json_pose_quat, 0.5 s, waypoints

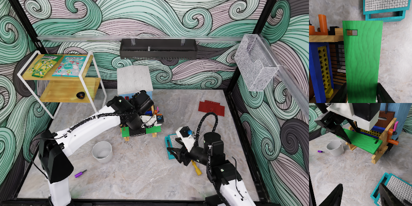R 223 -142 205, 53 75 -38, 78 -62 -13, 56. L 306 3 192, 28 -15 -95, -95 -16 -25, 44. Camera -124 -68 885, 65 1 -76, 1 -100 0
{"right": {"position": [0.223, -0.142, 0.205], "rotation": [0.288, -0.764, -0.330, -0.474], "gripper": 0.056}, "left": {"position": [0.306, 0.003, 0.192], "rotation": [0.035, -0.744, 0.649, -0.156], "gripper": 0.044}}

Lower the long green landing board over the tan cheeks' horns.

{"right": {"position": [0.223, -0.143, 0.205], "gripper": 0.057}, "left": {"position": [0.308, 0.007, 0.170], "rotation": [0.041, -0.749, 0.649, -0.131], "gripper": 0.000}}
